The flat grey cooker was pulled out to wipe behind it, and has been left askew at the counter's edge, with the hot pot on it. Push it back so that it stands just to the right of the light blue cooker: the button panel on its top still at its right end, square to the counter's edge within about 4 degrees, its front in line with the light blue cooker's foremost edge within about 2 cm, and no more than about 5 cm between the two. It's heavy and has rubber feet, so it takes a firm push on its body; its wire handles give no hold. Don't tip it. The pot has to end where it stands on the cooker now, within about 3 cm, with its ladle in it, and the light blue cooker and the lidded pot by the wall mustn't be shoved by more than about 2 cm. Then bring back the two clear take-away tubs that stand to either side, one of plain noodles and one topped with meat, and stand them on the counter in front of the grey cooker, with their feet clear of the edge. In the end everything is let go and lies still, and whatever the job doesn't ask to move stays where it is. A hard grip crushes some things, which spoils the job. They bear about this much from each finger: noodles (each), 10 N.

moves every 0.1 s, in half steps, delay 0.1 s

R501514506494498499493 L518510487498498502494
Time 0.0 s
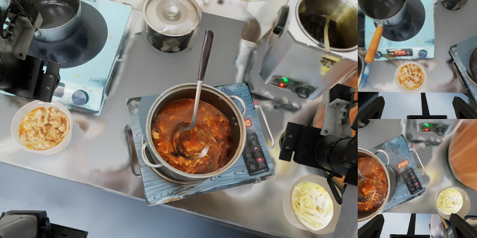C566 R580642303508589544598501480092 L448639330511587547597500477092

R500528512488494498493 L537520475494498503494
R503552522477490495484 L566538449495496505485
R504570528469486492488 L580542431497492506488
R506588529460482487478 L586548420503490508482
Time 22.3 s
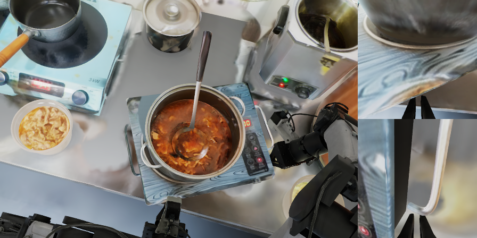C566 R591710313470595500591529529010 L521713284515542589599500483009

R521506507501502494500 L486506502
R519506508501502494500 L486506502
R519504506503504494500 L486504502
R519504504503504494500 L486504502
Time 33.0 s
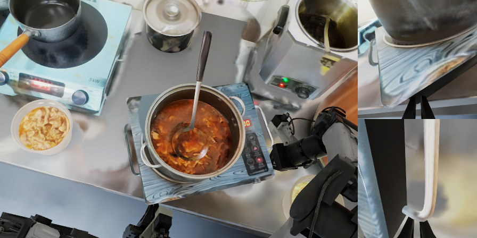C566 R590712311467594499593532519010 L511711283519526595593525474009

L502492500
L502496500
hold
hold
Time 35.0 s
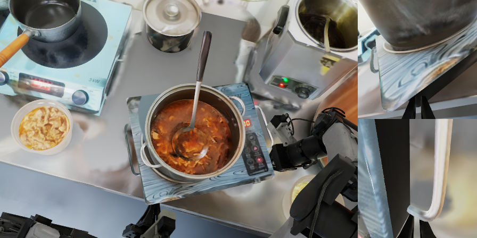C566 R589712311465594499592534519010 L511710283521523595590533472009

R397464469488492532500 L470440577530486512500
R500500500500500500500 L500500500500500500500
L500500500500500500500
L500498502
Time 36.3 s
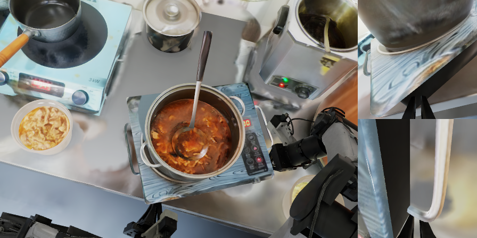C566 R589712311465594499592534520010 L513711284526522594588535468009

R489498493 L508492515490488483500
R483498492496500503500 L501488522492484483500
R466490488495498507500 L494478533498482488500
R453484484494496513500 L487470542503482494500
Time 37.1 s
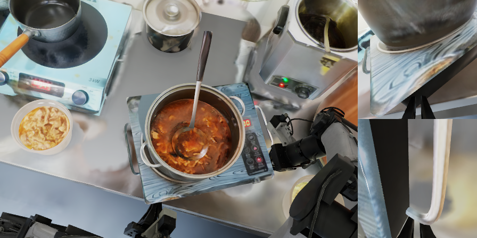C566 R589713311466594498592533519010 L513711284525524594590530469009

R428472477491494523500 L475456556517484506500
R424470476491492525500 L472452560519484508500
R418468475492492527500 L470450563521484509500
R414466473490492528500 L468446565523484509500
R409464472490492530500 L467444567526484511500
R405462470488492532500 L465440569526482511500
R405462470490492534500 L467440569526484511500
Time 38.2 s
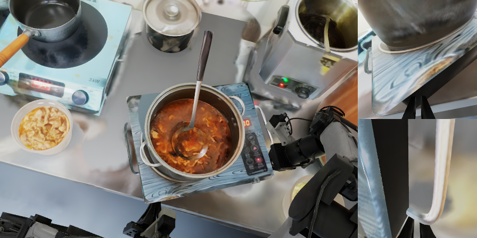C566 R589712311468595498593532519009 L512711284524523594590532469009

L499498504
R488496498499498504500 L493494511504498503500
R479494497497498508500 L488490516507496507500
R477494495497498508500 L486490518509496507500
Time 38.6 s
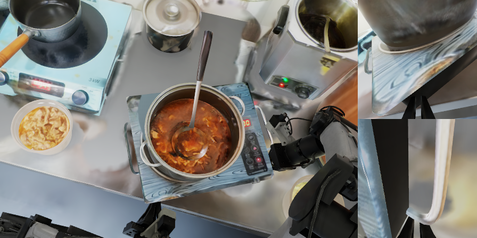C566 R589712311468595498593532519009 L512711284524522594590532469009

R473492494497498510500 L483486522511496509500
R467490492496498513500 L481484525512496513500
R462490491496496517500 L478482529514494514500
R462490491496498517500 L478482529514494514500
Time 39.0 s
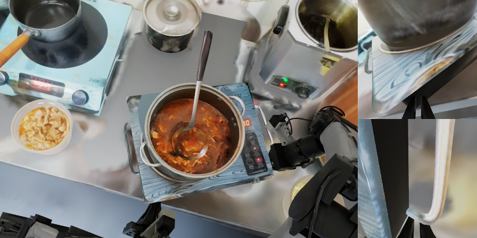C566 R589712311468595498593532519009 L512711284524522594590531470009

R456488490494496519500 L474478534516494516500
R450486487495496521500 L471476536519494518500
R452486486495496521500 L471476536519494518500
R452486486495496521500 L475476536517494518500
R452486486495496521500 L476474535516494516500
R452486486495496521500 L476476533516494516500
R452486486495496521500 L476476533516494516500
R452486486495496521500 L476474535516494516500
R452486486495496521500 L476474535516494516500
R452486488495496521500 L476476535516494516500
R452486488495496521500 L476476533516494516500
R452486486495496521500 L476476533516494516500
R452486486495496521500 L476476535516494516500
R452486486495496521500 L476474535516494516500
R435482482491496525500 L471468540520494517500
R422480478490494530500 L470464544524492517500
R412476473488494534500 L468460549527492519500
R403474471487494538500 L466458551529492518500
R397472467485494540500 L467456553531494520500
R391470466483492543500 L465452553531494522500
R388468463482492545500 L465452555533494522500
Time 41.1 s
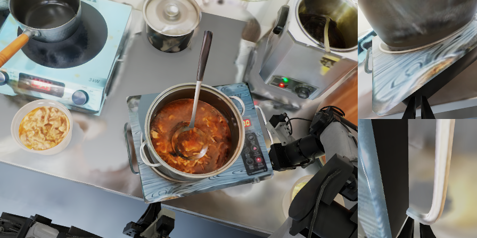C566 R589712311468595498593532519009 L512711284524522595590531470009

R384466461482492547500 L465450555533494522500
R382466461482492547500 L463450557535494524500
R378464460480492549500 L463448557535494524500
R380464460480492549500 L465450557533492522500
R380464460480492549500 L460448564533490522500
R379464458480492549500 L462450560531490520500
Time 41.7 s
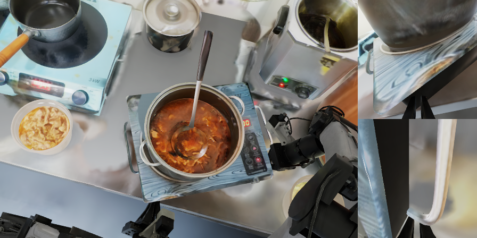C566 R588712311467595498593532520009 L512711285525520595590532470008

R379464458480492549500 L466450559529490518500
R377464458482492549500 L466448559528488516500
R377462458482492549500 L464448561526488517500
R377462456482492549500 L464448561526486515500
R379462456482494549500 L466450559524488513500
R381462455482494547500 L469450557522488511500
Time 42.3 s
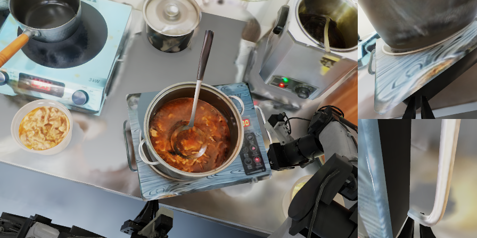C566 R588712311466594498592533520009 L510710286524519595589534471008

R381462453482494547500 L468450559521486509500
R379462454482494547500 L468452559519486508500
R381460453482494547500 L469452559519486506500
R381460453482492547500 L471452558517484504500
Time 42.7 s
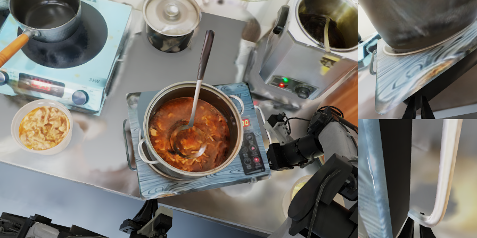C566 R587712311466594498592534520009 L509710287523518596589536472008

R381460453482492547500 L466450565517482504500
R381460451482492547500 L468452561514482502500
R382460451482494547500 L473452556514482500500
R385458453482494545500 L479454553514484498500
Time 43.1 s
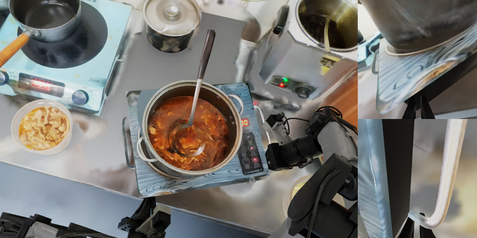C566 R586712311465593498592535520009 L508710288521519596589536473008

R386458451482494545500 L479454553514484498500
R384458451482494545500 L475454554514484500500
R384458451482494545500 L479452553514484496500
R384458451482494545500 L479452555514484496500
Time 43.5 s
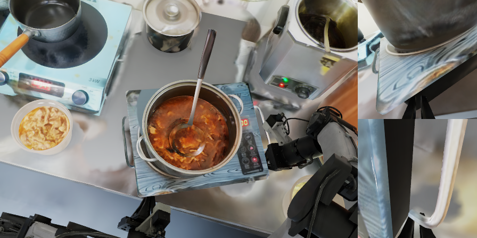C566 R586712311464593499592535520009 L508710288520520596590535474008

R384456449482492545500 L478450559514482496500
R384456449482492545500 L475452558511482494500
R384456449482492545500 L479452555513484494500
R384456449480492545500 L474452562513480494500
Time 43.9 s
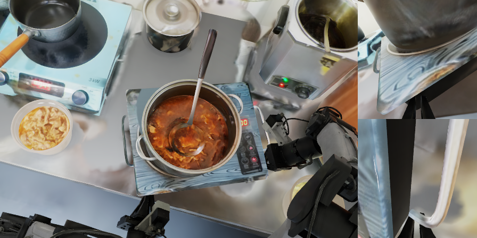C566 R585712311464593499592535520009 L507710289520520596590535474008

R384456449480492545500 L477454558511482492500
R384456449480492545500 L481454555513484492500
R386456449482492545500 L483456553515486492500
R386456449482492545500 L483452557517484492500
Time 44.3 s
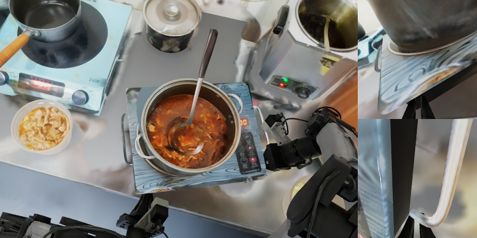C566 R585712311464593499591536520009 L506709290518521596591534476008

R386454449482492545500 L481456555513484492500
R384454449482492545500 L485456552515484490500
R386456449482492543500 L483454557515484492500
R384454449482492545500 L481456553513484492500
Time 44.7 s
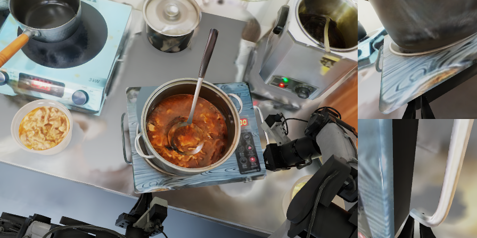C566 R584712311464593500591536520009 L506709290517522596591533476008

R384454449480492545500 L485456552513484490500
R384454449480492545500 L487456550515484490500
R386454449480492545500 L484456559515482490500
R395458452481494541500 L488462548511484488500
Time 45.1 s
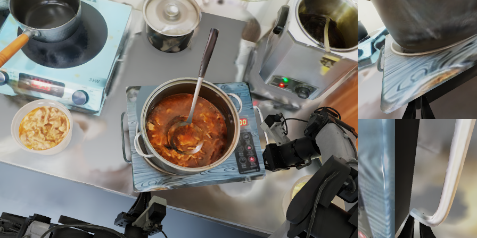C566 R584712311463593500591536520009 L505709291516522596591533477008

R403462452483494537500 L492466543509486489500
R403462452483494537500 L492466543509486489500
R405462454483494537500 L493468541509486489500
R409462454483492537500 L495470539511486488500
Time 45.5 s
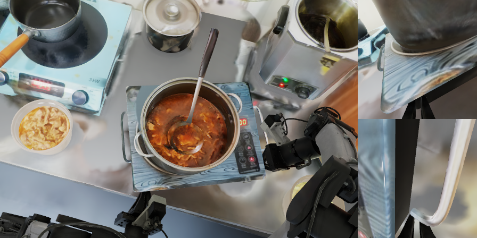C566 R584712311464593500591536520009 L505709291516523596592533477008

R409462454483492537500 L495470541511486488500
R413462453483492537500 L499470538511486490500
R417462455483492537500 L501472536511486492500
R419462454483492537500 L505474534511486492500
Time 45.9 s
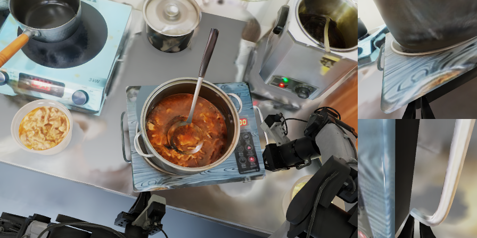C566 R584712311464593500591536520009 L505709291515523596592531478008

R423464454483492537500 L506476531513488492500
R427464455483492537500 L508478529513490492500
R431464455483492537500 L512480527511490492500
R435464454483492537500 L514482526511492492500
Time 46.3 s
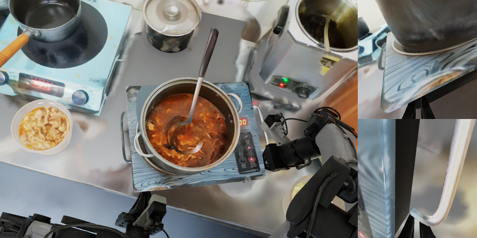C566 R584712311463593500591536520009 L505709291513522597593532480009

R437464454483494537500 L515484524511492492500
R436466456483494537500 L515482524509494491500
R436468458482494535500 L513482524509494489500
R436470460482496535500 L513482524508494487500
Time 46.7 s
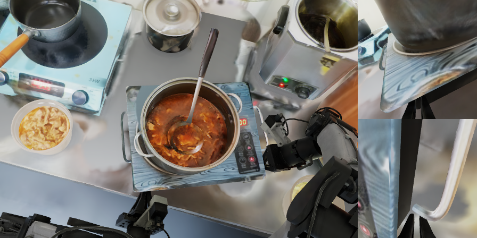C566 R584711311462593499590537521009 L505709291512521597592534481009

R436470460482496535500 L513482524509494489500
R413466465483494541500 L502470532516496500500
R393462472486492548500 L491460538526498511500
R387462471486492548500 L487458540526498511500
R381460468485494550500 L485454542526498511500
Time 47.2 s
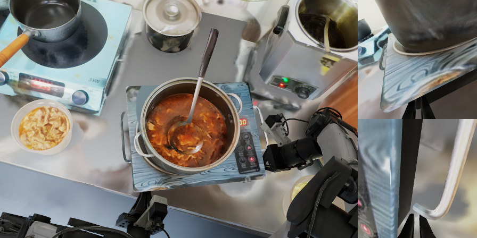C566 R584711310462593499590537521009 L505709291512520597592534481009

R379458468485494550500 L484454545523496509500
R374458466485494550500 L482452547523496507500
R372458467485494550500 L482452549521494505500
R372458467485494550500 L483450551521494503500
R372458467484494549500 L485452550518492500500
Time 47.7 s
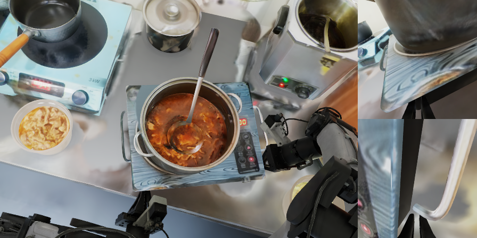C566 R583711311462592499590537522009 L504708292512519597592535482009

R374458466484496549500 L485450554516490496500
R374456464484496549500 L483454551513488492500
R376456464484496549500 L490454548513488490500
R376456464484496549500 L487456550511486490500
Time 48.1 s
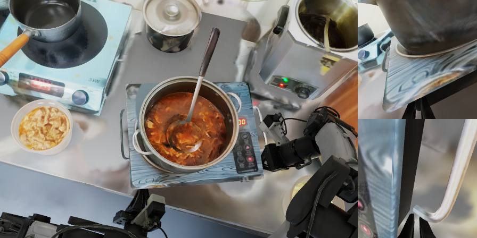C566 R583711311462592499590538521009 L503708293512518598592536482009

R376456464484496547500 L488458548511488488500
R378456464484496547500 L487456552510486485500
R376456464484496547500 L491458550508486483500
R378456464486494546500 L494460547508486483500
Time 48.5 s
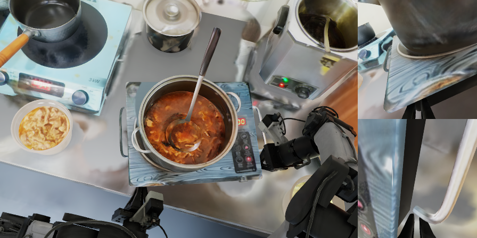C566 R581711311461592498590539520009 L502707295510519598593534484009

R382456465486496544500 L496462543510488485500
R384456465486496544500 L497462541510488483500
R384456465486496544500 L496460547510486481500
R382454465486496544500 L498462545507486477500
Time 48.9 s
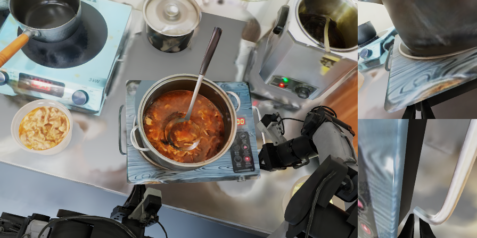C566 R581711311461592498590539520009 L501707296509520598593534484009

R382454465486494544500 L498462545509486477500
R500500500500500500500 L500500500500500500500
L500500500
R498498500 L500500500
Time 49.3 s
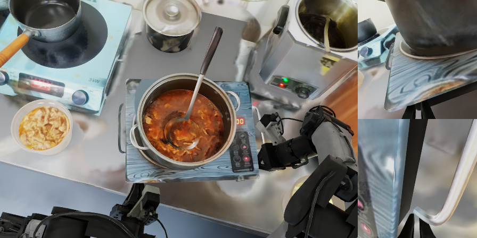C566 R580711311461592498590539519009 L500707296509520598593533485009

R496498501
R496498499 L501504496495496493500
R496498499 L503508490490492487500
R498496498498500500500 L508516487481486476500
R497496496 L514524486471482467500
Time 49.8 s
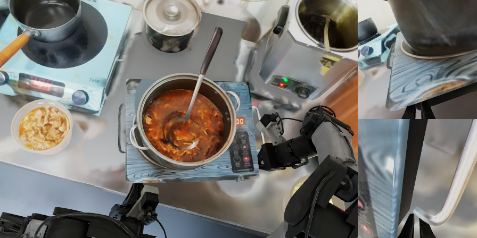C566 R580711311461592498590539519009 L500707296507520598594531487009

R497496496 L517528488462480461500
R497496494 L519528489458478455500
R497496494498502500500 L523522493455478448500
R497496492 L524516499454476444500
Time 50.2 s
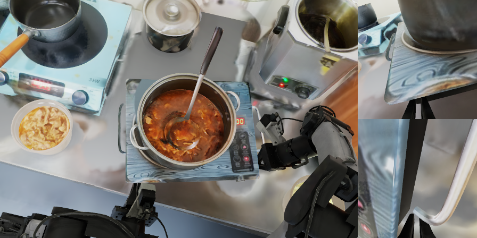C566 R580711311461592498590539519009 L500709295503530595598519491009

R497494492 L520514501459480451500
R499494492498504498500 L518514502466486460500
R493494491496502501500 L517514508476490471500
R488492489496502503500 L516512514483492478500
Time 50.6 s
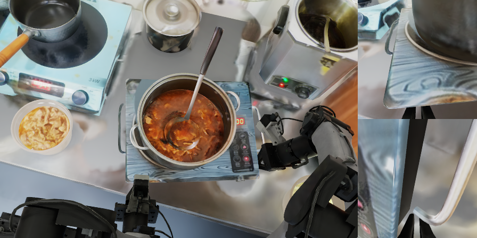C566 R580711311461592498590539519009 L500708296502540592600503496009

R478490489497502506500 L514506516489492481500
R472488486495500509500 L513502520491492481500
R466486486495500511500 L513500522493490481500
R462484485494500513500 L511498525495490480500
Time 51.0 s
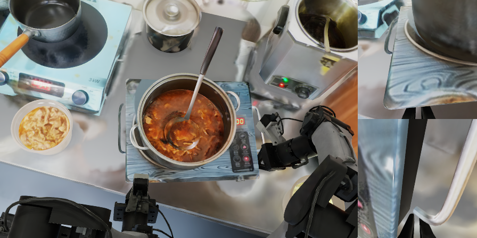C566 R580711311461592498590539519009 L500708296503541591600503495009

R457484483494500515500 L510496527499488480500
R451482482494498519500 L510492531501488480500
R445480481493498521500 L508490533503488479500
R445480481493498521500 L508490533503488479500
R445480481493500521500 L508490533503488479500
R445480481493500521500 L508490533503488479500
R445480481493500521500 L508490533503488479500
R445480481493498521500 L508490533503488479500
R445480481493498521500 L508490533503488479500
R445480481493498521500 L508490533503488479500
R445480481493498521500 L508490533503488479500
R445480481493500521500 L508490533503486479500
R445480481493500521500 L508490533503486479500
R445480481493500521500 L508490533503486479500
R445480481493498521500 L508490533503488479500
R445480481493498521500 L508490533503488479500
R431474481493498525500 L505478538510488481500
R421470480492498531500 L503470540514488482500
R412466479493496535500 L501462540518488483500
R404464478491496540500 L500456542522490485500
R398460477491496542500 L500452544526490484500
R394458476492496543500 L500448544528490486500
R390456476490496546500 L498444547530490486500
R388456475490496548500 L498440547533490488500
R386454475490494548500 L498440547533490488500
R384452475491494550500 L498438547535492487500
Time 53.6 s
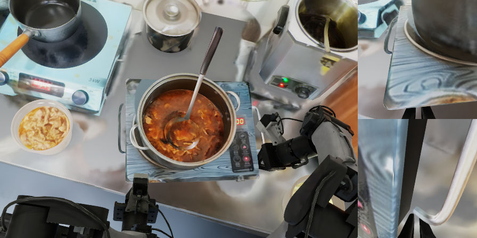C566 R580711311461592498590539519009 L500708296503541591600503495009

R382452475491496550500 L498438549535490487500
R381452473491496550500 L498438549533490488500
R381452473491496550500 L497440551532490486500
R379452474491496550500 L497440553532488486500
R379452474490498548500 L497440553532488484500
R379452474490498548500 L495442555530486482500
R377452472490498548500 L496442557530486482500
R377452472490498548500 L496442559530484480500
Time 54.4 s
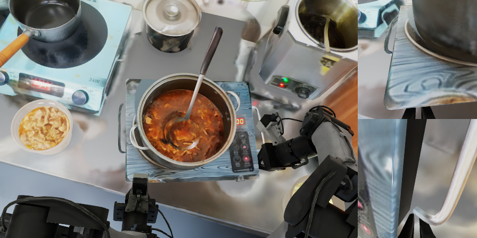C566 R580711311461592498590539518009 L500708296503541591600502495009

R377452472490498548500 L496444559529484478500
R379452472490498548500 L499446557527484478500
R379452472492498547500 L499444565527482474500
R377452472492498547500 L502448560525484473500
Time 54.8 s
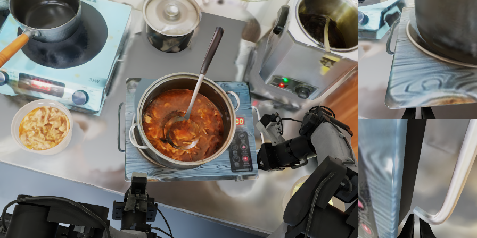C566 R579711311461592499591539517009 L499708297502540591600502497009

R377452472492498547500 L502450558525482473500
R377452472490496548500 L503446568524480467500
R377452470490496548500 L508448563522482465500
R379452470490496548500 L511448567523480463500
